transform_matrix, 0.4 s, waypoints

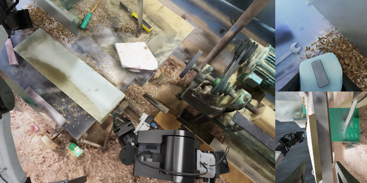R 215 -12 11, 90 34 -28, -26 -10 -96, 52. L 678 320 51, 71 5 -71, 7 -100 0, 64. Camera 57 1 729, 33 -14 -93, -17 -98 9
right matrix: 0.351 -0.263 0.899 0.215 -0.937 -0.098 0.337 -0.012 0.000 -0.960 -0.281 0.011; gripper: 0.052
left matrix: 0.705 0.071 0.706 0.678 0.049 -0.997 0.052 0.320 0.708 -0.002 -0.707 0.051; gripper: 0.064

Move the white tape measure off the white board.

right matrix: 0.354 -0.265 0.897 0.215 -0.935 -0.101 0.340 -0.011 0.001 -0.959 -0.283 0.012
left matrix: 0.734 0.051 0.677 0.675 0.036 -0.999 0.037 0.314 0.678 -0.003 -0.735 0.025; gripper: 0.054
